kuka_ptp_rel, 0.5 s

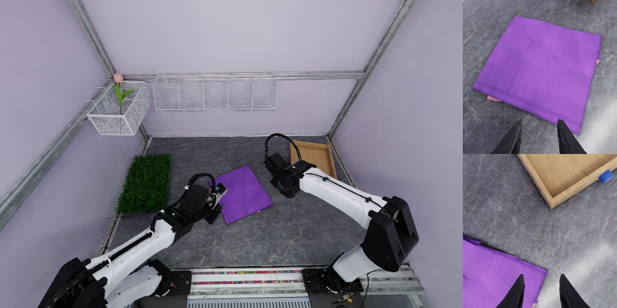R joints 34 95 73 -55 23 76, 322 -170 115, 38 -21 -90, -69 -71 -12, 37. L joints -34 66 31 -9 6 11, 258 108 99, 54 -49 -68, -71 -70 -7, 36. Camera -51 57 790, 64 -1 -77, -2 -100 0

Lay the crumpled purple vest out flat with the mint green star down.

R: PTP_REL {A1 1.90, A2 6.41, A3 6.00, A4 -5.72, A5 -7.52, A6 11.65}
R: GRIP(36.2)
L: PTP_REL {A1 -7.40, A2 9.29, A3 4.12, A4 -0.12, A5 4.06, A6 2.58}
L: GRIP(35.7)
